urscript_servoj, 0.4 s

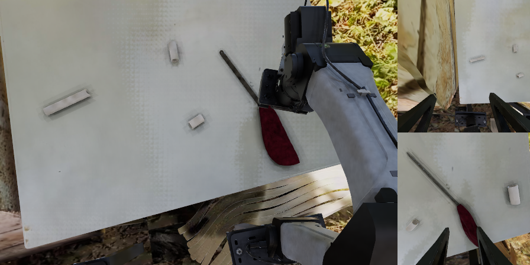R joints -10 84 57 -50 0 10, 287 -282 91, 22 -3 -98, -35 -94 -5, 48. L joints 14 76 99 -83 6 11, 273 279 322, 50 2 -87, 3 -100 -1, 92. Camera 84 -84 669, 27 -4 -96, -19 -98 -2
servoj([-0.1815, 1.4720, 0.9920, -0.8687, -0.0072, 0.1795]) # right
rq_move(124) # right
servoj([0.2363, 1.3273, 1.7272, -1.4555, 0.0985, 0.1895]) # left
rq_move(0) # left

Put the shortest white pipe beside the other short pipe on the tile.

servoj([0.3023, 1.6221, 1.1738, -1.0533, 0.1552, 1.2290]) # right
rq_move(133) # right
